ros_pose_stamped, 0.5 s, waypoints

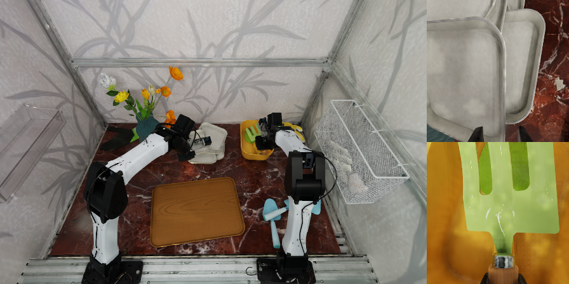R 524 -288 76, 48 14 -87, 18 -98 -6, 21. L 433 49 143, 43 -21 -88, -89 -27 -37, 28. Camera -123 -43 864, 65 -1 -76, -1 -100 0
right_pose: {position: {x: 0.5236, y: -0.2880, z: 0.0764}, orientation: {x: -0.963, y: -0.080, z: -0.252, w: 0.050}}
right_gripper: {position: 0.0209}
left_pose: {position: {x: 0.4327, y: 0.0488, z: 0.1432}, orientation: {x: -0.759, y: 0.603, z: -0.239, w: 0.052}}
left_gripper: {position: 0.0281}

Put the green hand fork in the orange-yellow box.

right_pose: {position: {x: 0.5499, y: -0.3070, z: 0.0741}, orientation: {x: -0.954, y: -0.058, z: -0.292, w: 0.020}}
right_gripper: {position: 0.0000}
left_pose: {position: {x: 0.4293, y: 0.0453, z: 0.1365}, orientation: {x: -0.757, y: 0.610, z: -0.232, w: 0.044}}
left_gripper: {position: 0.0274}
